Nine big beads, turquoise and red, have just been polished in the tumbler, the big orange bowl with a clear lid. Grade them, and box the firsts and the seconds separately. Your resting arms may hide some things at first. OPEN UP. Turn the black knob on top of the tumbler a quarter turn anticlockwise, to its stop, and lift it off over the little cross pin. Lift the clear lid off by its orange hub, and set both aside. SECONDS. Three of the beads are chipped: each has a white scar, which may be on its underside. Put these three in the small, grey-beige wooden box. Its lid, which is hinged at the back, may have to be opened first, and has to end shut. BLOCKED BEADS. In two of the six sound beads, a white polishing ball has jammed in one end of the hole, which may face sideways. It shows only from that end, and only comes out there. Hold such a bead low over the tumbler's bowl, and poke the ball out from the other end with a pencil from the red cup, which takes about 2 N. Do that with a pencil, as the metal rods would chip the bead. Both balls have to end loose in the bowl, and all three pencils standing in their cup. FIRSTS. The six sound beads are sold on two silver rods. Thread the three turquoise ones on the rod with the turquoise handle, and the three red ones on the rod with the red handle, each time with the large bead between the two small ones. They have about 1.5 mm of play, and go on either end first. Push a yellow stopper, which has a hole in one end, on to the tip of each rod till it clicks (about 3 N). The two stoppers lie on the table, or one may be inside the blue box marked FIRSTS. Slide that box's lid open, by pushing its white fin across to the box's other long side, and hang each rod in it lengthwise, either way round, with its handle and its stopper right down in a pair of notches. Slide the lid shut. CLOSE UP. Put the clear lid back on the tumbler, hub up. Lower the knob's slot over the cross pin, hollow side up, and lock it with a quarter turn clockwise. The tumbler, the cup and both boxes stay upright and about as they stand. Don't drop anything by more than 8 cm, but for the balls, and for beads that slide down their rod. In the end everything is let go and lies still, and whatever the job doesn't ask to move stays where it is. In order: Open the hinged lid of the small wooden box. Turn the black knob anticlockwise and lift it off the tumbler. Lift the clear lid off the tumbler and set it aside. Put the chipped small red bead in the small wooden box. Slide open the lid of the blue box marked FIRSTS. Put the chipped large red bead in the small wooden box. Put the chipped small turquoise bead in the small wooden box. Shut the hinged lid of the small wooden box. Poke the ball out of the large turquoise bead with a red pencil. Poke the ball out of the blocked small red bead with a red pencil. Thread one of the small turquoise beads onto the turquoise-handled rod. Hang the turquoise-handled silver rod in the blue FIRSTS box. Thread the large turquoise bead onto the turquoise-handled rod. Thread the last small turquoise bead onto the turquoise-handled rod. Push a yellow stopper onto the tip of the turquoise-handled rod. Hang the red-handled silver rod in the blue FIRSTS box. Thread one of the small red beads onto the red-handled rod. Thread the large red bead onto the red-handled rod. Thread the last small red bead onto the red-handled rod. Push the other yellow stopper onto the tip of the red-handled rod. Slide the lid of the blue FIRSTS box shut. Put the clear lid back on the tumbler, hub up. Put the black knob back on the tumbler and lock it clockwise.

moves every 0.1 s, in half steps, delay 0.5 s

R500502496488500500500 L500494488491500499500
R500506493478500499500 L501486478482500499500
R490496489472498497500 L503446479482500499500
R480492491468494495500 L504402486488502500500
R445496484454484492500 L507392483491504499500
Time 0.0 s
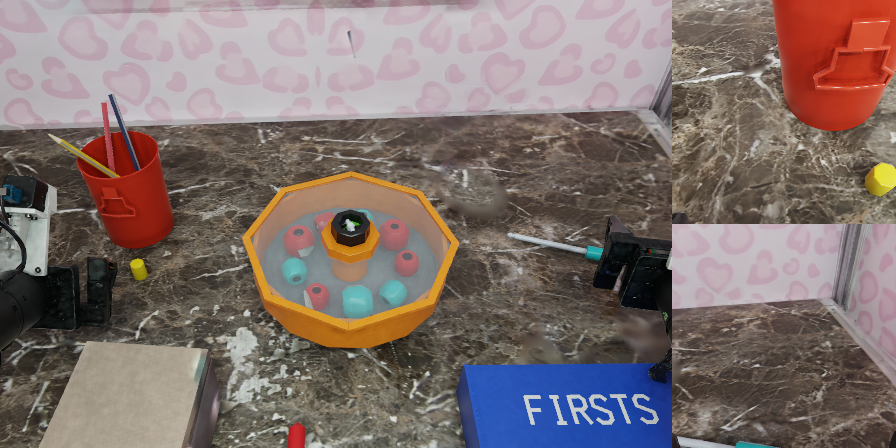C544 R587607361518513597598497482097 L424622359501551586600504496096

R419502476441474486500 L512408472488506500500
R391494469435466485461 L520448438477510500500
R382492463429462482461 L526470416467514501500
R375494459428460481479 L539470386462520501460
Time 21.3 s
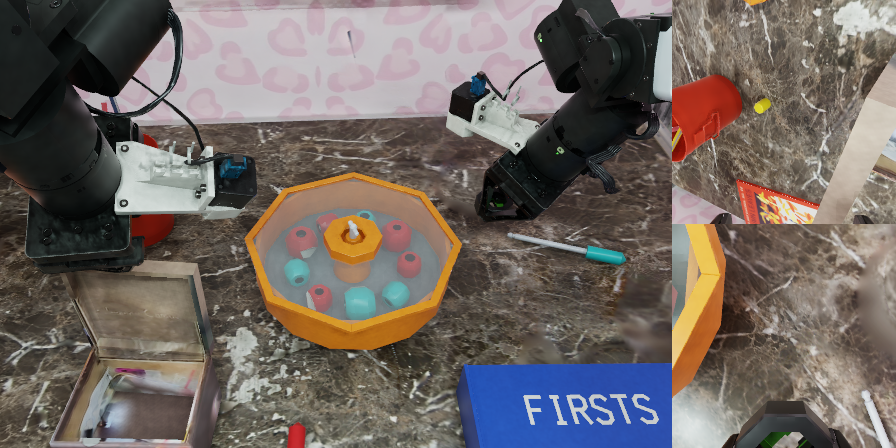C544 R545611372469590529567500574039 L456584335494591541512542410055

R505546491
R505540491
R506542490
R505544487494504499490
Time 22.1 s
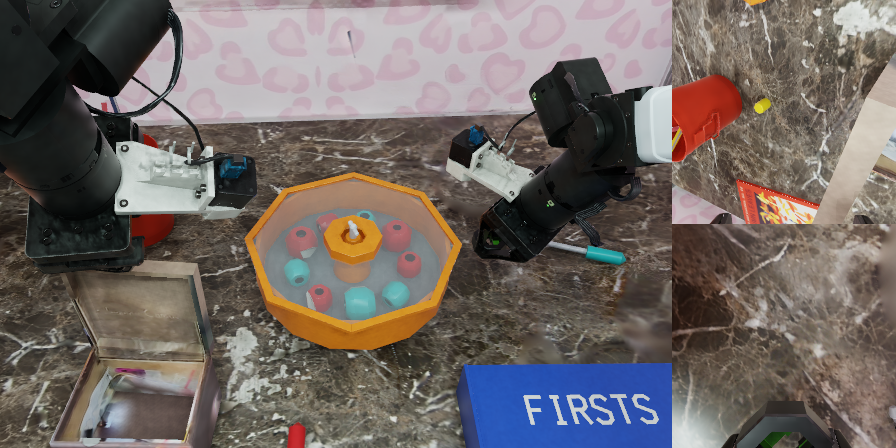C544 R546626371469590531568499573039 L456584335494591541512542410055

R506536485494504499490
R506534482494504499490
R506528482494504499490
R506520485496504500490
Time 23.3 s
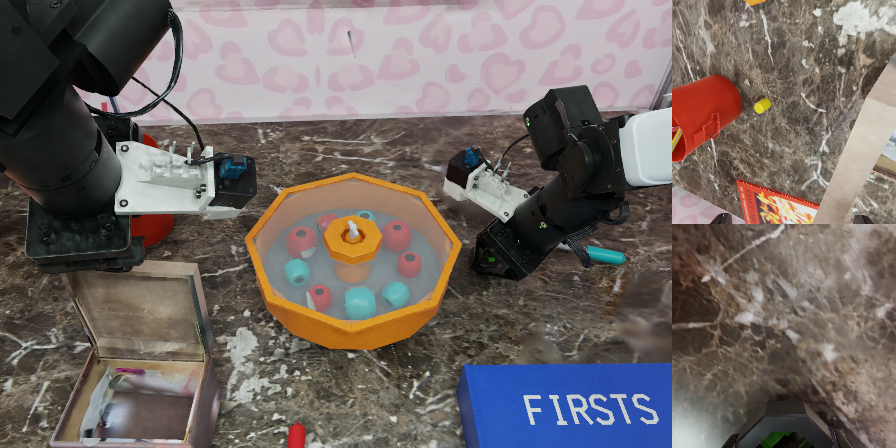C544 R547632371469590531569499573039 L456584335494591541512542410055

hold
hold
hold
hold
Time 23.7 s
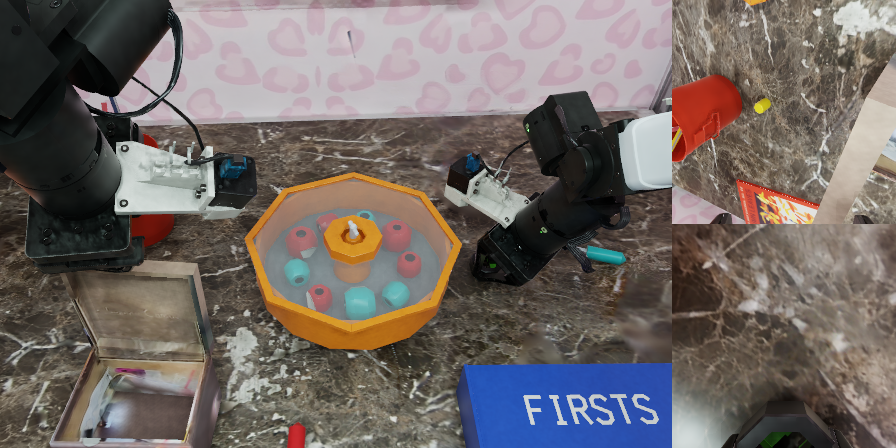C544 R547634370469590529569500572039 L456584335494591541512542410055

hold
hold
hold
R502502497498500499520
R502504492497500498520
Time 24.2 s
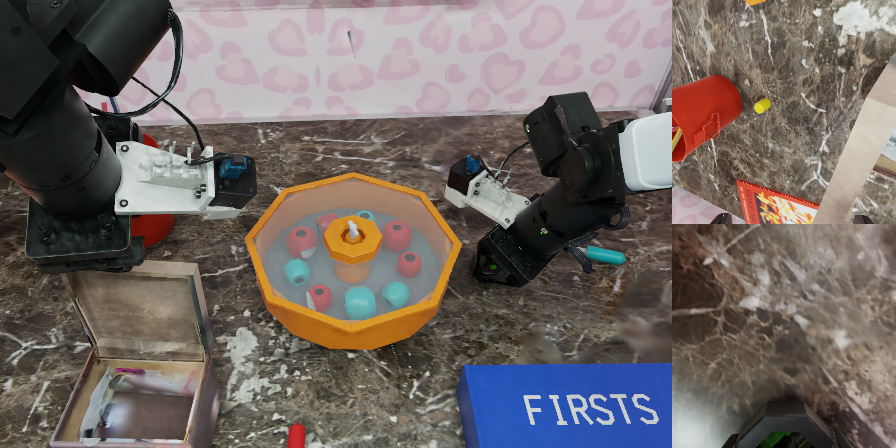C544 R547634369469591529569501572039 L456584335494591541512542410055

R504480486495500497514
R506458482492500498500
R505426480494498499520
R505398480498496499520
R512374468505494503511
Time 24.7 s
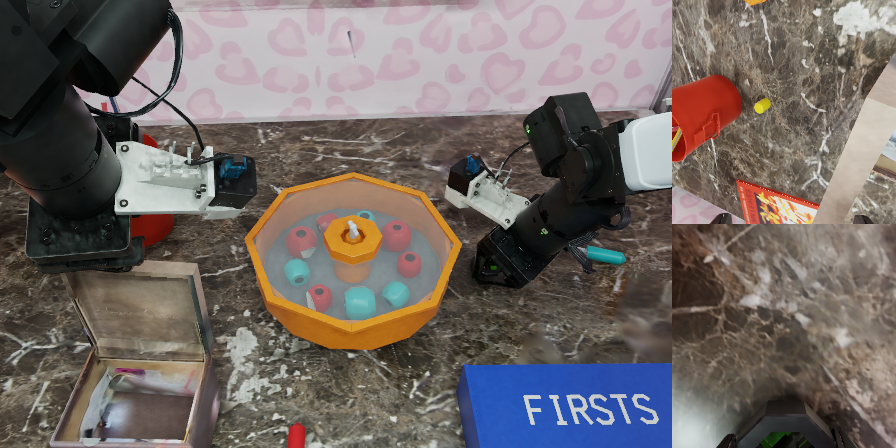C544 R547634369469591528569501572050 L456584335494591541512542410055

R519364456509492505500
R511376449509490505500
R496390451508488507500
R467408462508484507500
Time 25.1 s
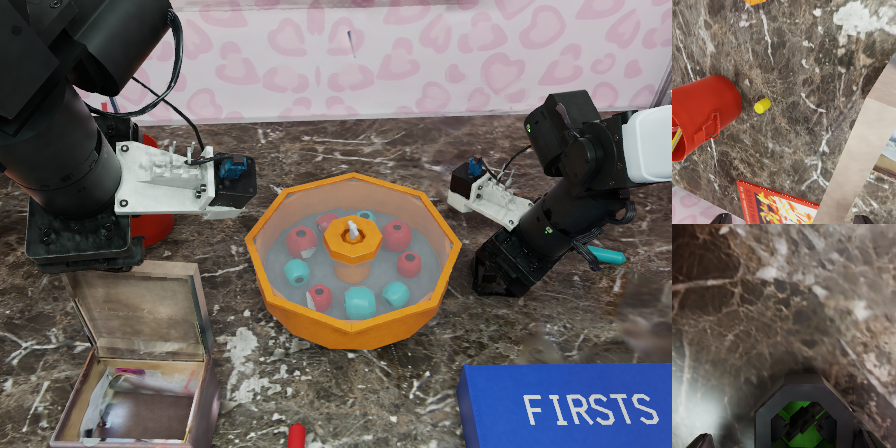C544 R548632366471593522569505572071 L456584335494591541512542410055

R448416470507484509500
R407420480510478511500
R380420488514476513500
R356430497517474515500
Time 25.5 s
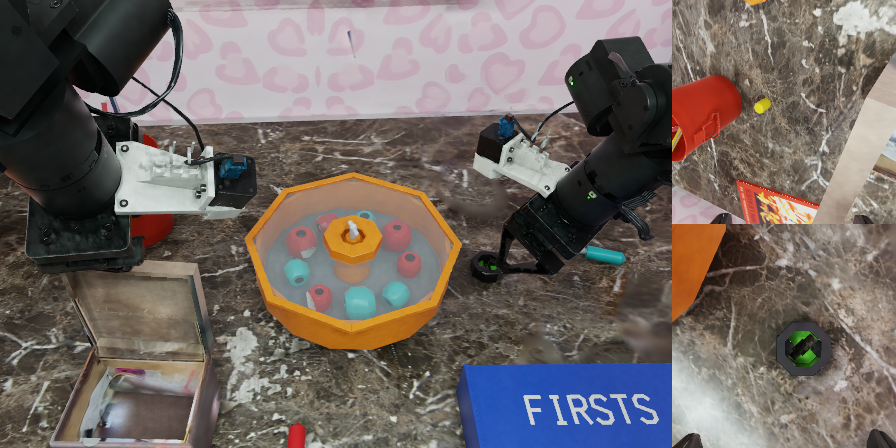C544 R552614360470592525569503572077 L456584335494591541512542410055

R347444508516474516500
R347468517511474516500
R348486527510474515500
R370490524508476514500
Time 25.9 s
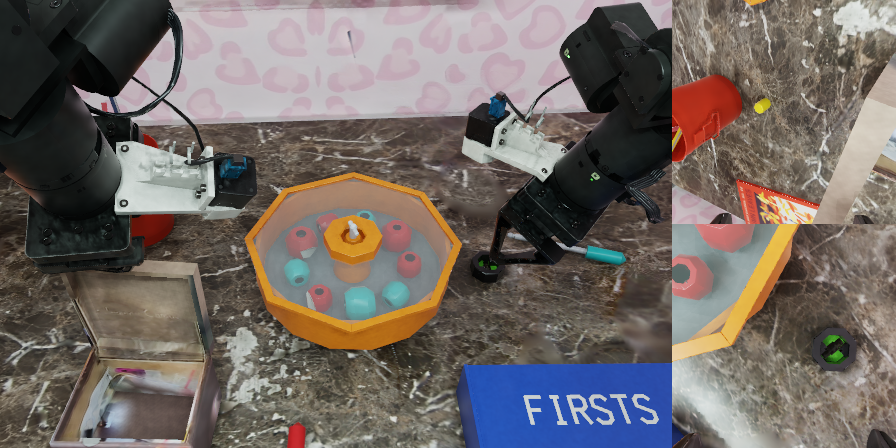C544 R544606356467591524563502578077 L456584335494591541512542410055

R391486520508480514500
R431478515509488512500
R458472512507492511500
R474472508507496511500
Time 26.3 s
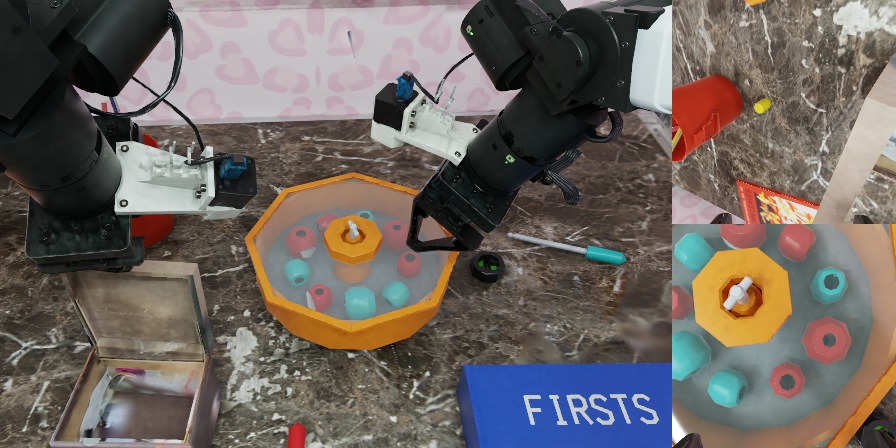C544 R521601356459589522550501587077 L456584335494591541512542410055

R477472507507496509500
R480476507507496509500
R480476507507496509500
R481480505505496507500
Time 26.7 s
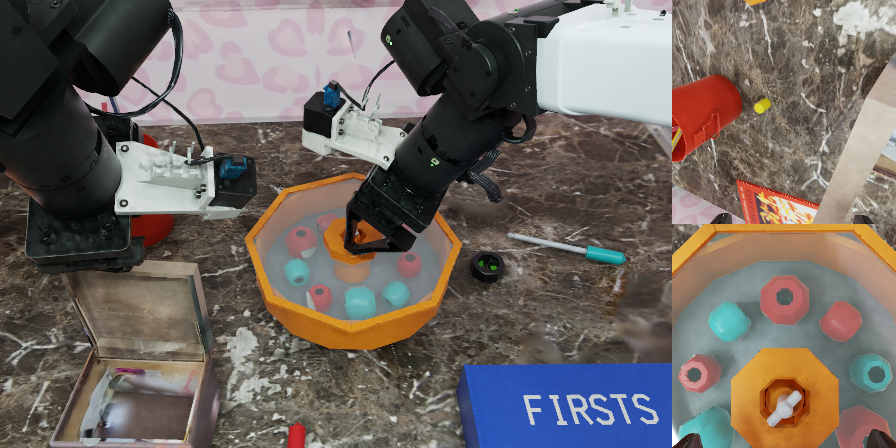C544 R508603357456588519542501591077 L456584335494591541512542410055

R485484503503498506500
R491490499
R496498500
R500500500
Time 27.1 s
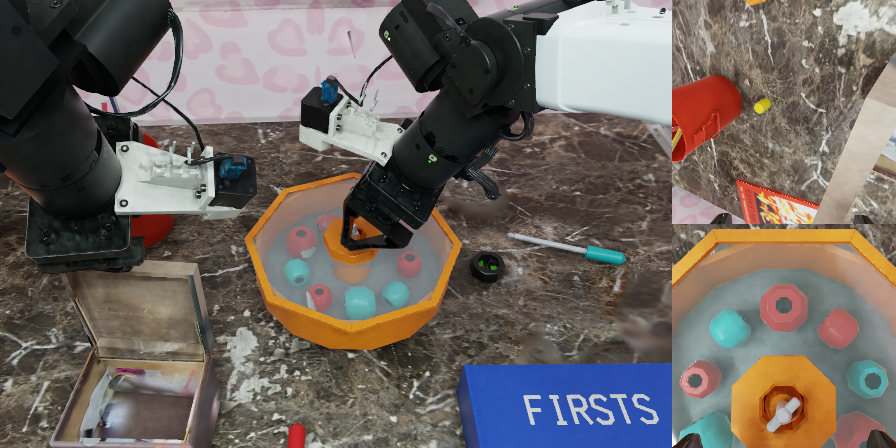C544 R507602358455587520541501591077 L456584335494591541512542410055

hold
hold
R502518501
R502532501
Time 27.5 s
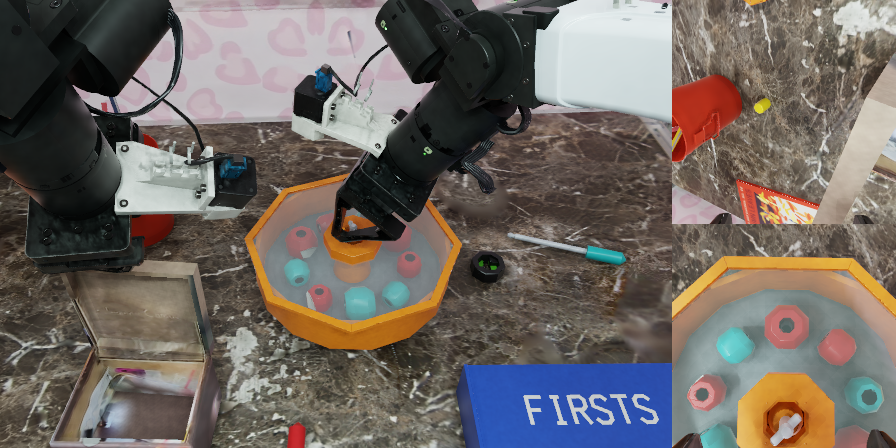C544 R505600359452585521540500592077 L456584335494591541512542410055

R503536499
R505542496
R505540496
R504540498
R505536496
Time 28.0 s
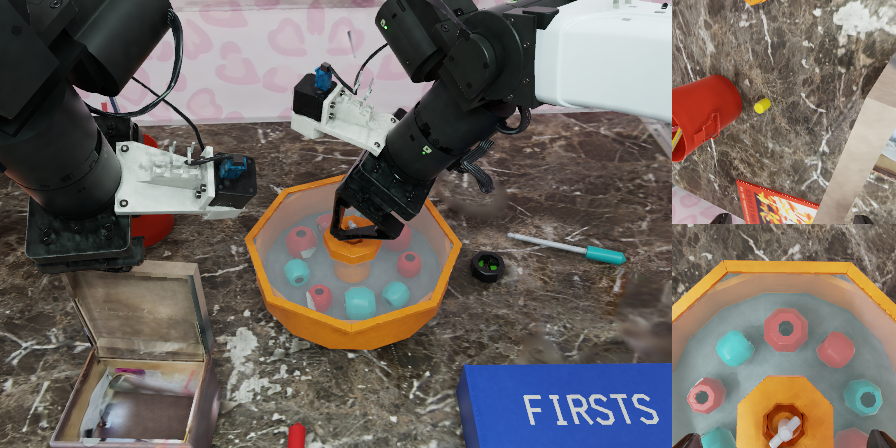C544 R504600359451584522540500592077 L456584335494591541512542410055

R504532498
R505534496
R505538496
R506542494496500495500
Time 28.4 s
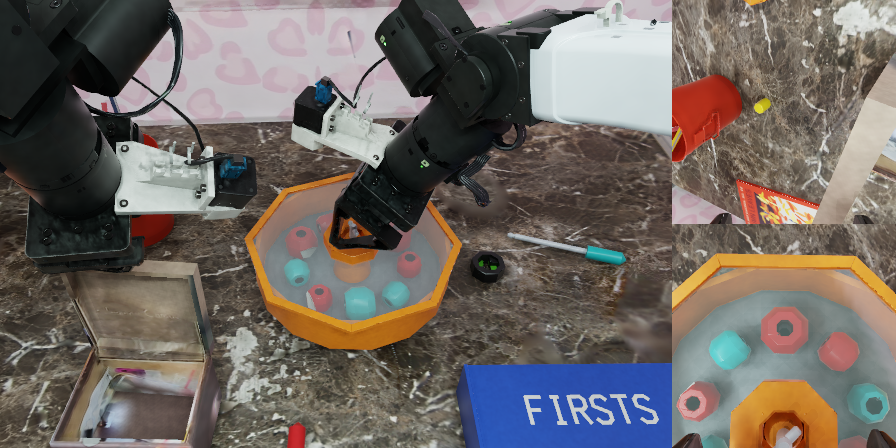C544 R504603359451584522540500592077 L456584335494591541512542410055

R506536494496500495500
R506528494
R506524494
R507522495
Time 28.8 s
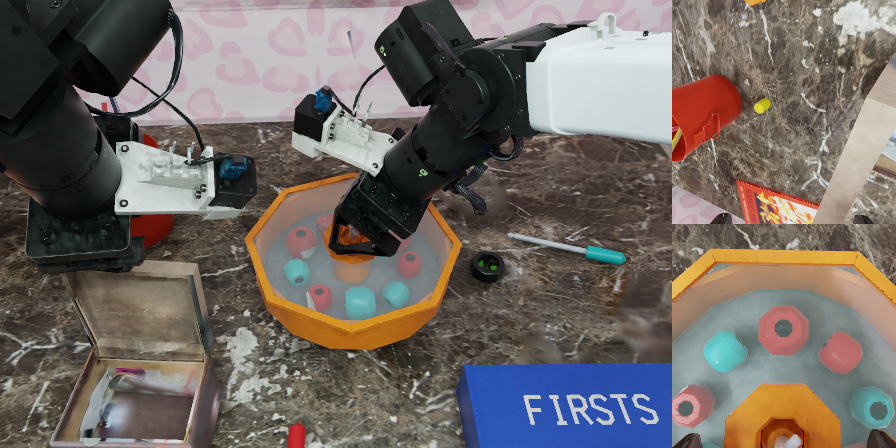C544 R504605359450584523540499592077 L456584335494591541512542410055

R509522493
R509522493496500495500
R509520493
R505514496
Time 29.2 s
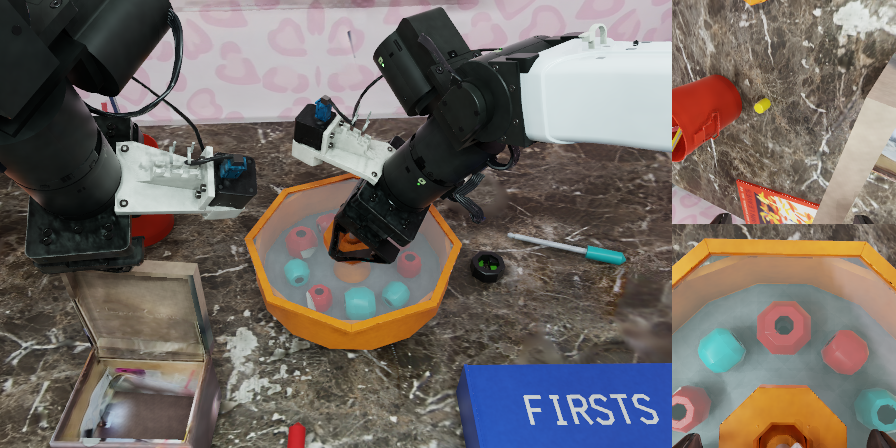C544 R504607359451584522540499592077 L456584335494591541512542410055

R504506498
hold
hold
hold
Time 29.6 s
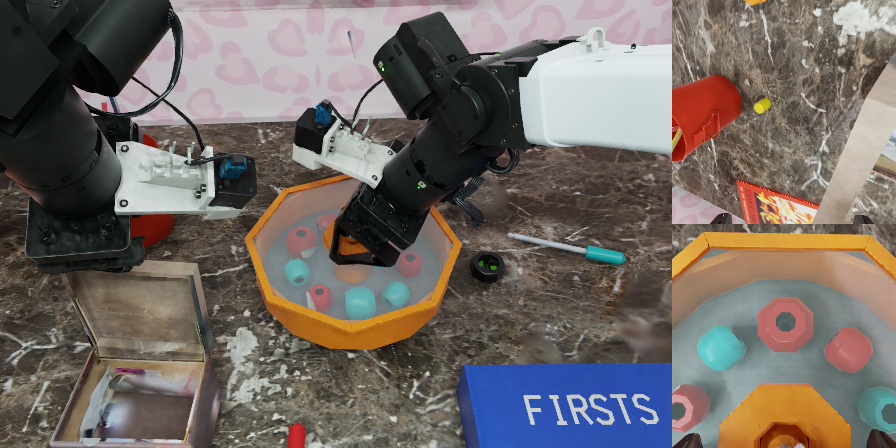C544 R504609359451584522540500592077 L456584335494591541512542410055

R503500499500502500470
R503502499500500500470
R503494499498500499483
R503488495498500499489
R503486495498500499489
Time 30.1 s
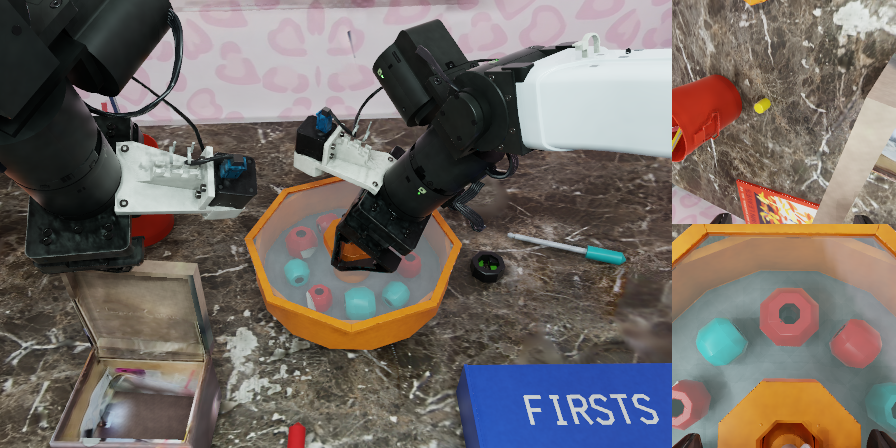C544 R505610358452585521540501592077 L456584335494591541512542410055

R503482495498500499489
R503476495
R503472495
R503466495
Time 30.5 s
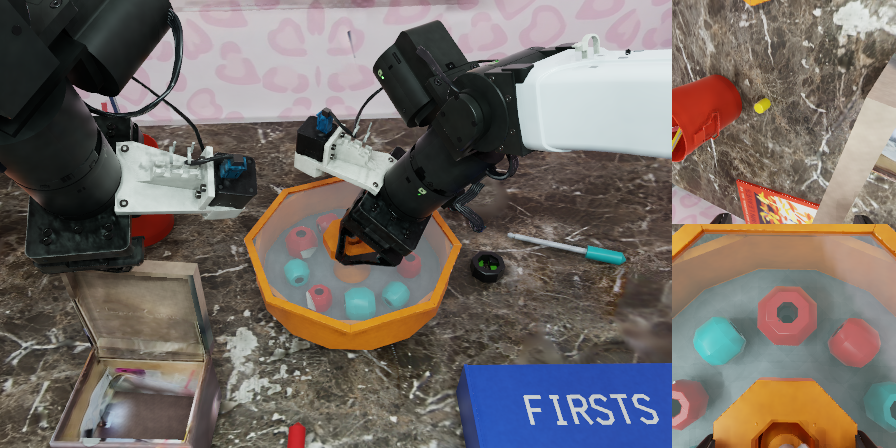C544 R505610359452585521541500591059 L456584335494591541512542410055

R502462497
R500460496
R499456497
R499454497
R498454499
R497452501
R495450504504500505490
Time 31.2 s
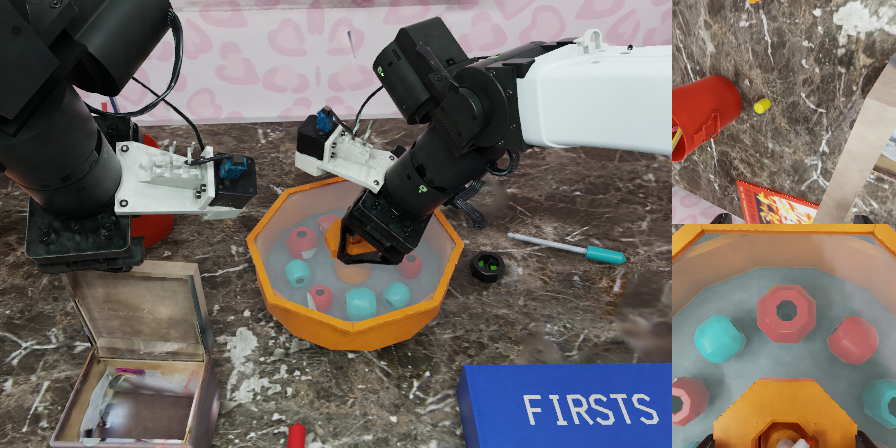C544 R505610358453586520541501591059 L456584335494591541512542410055

R493446505506500506490
R491446507508500507490
R490446508507498509490
R488446509508498510490
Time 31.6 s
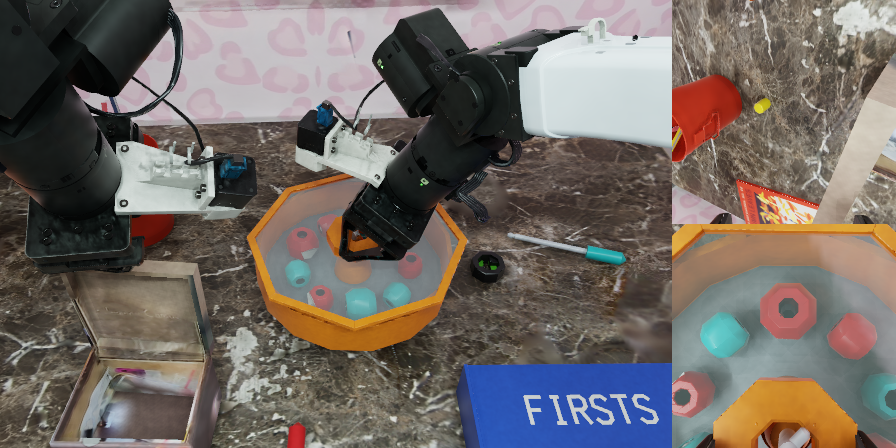C544 R506608358454587519541501591059 L456584335494591541512542410055

R488446509508498510490
R487446511508498510490
R487446511508498510490
R487448511510498511490
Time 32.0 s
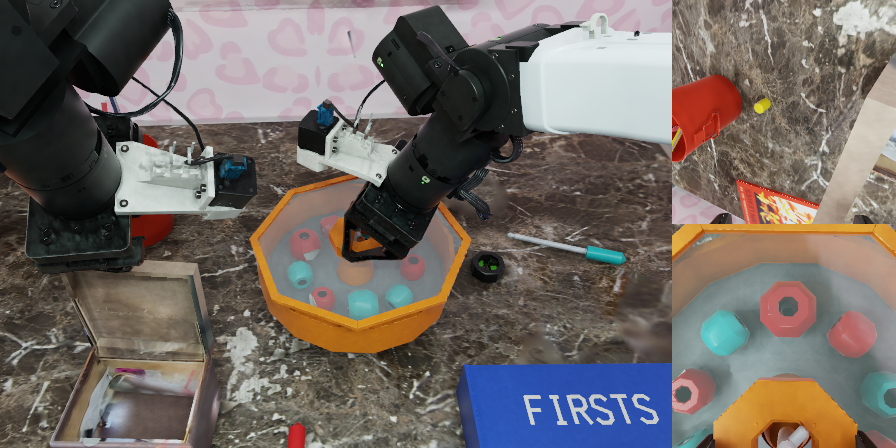C544 R507608357456588518541502591059 L456584335494591541512542410055

R489462507508498510490
R493476505508500507490
R494480503506500506490
R494484503506500506490
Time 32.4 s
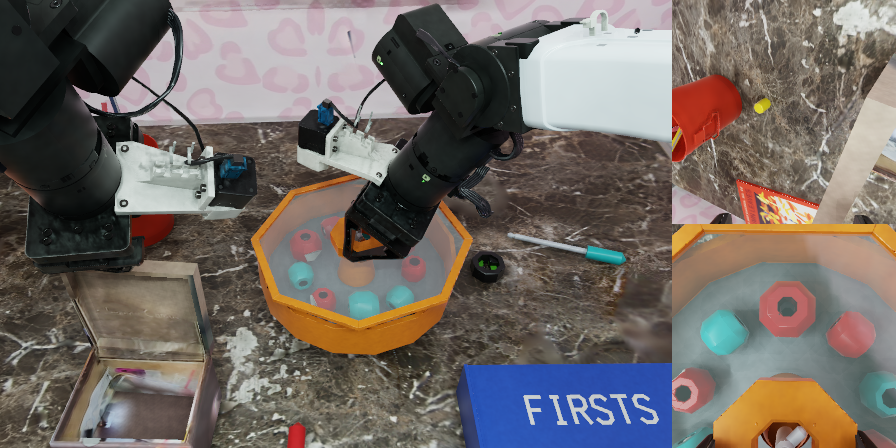C544 R507607357456588518541502591059 L456584335494591541512542410055

R496492502
hold
R498506499
R502510497
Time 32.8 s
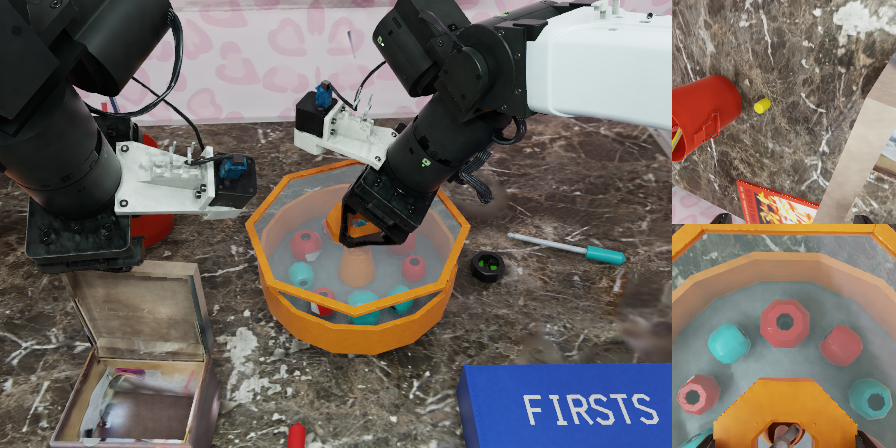C544 R506603358454587519541501591059 L456584335494591541512542410055

R502510497
R502510497
R502510497
R502510497
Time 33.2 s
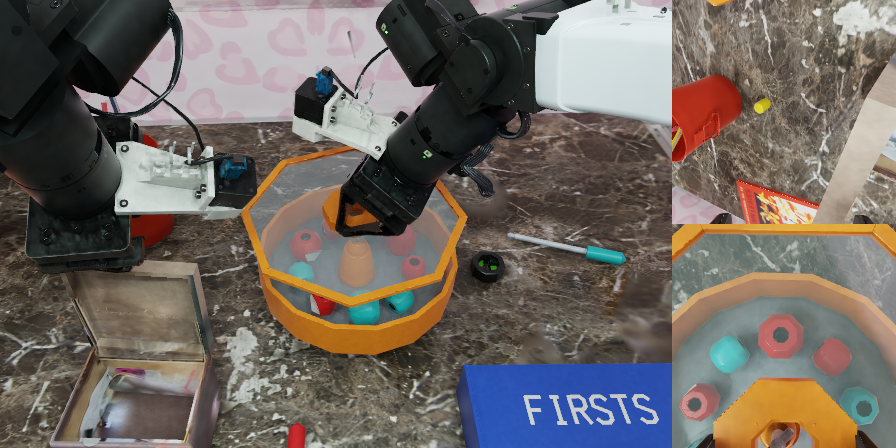C544 R505600359452585522541499591059 L456584335494591541512542410055

R502510497
R502508497
R501504498
hold
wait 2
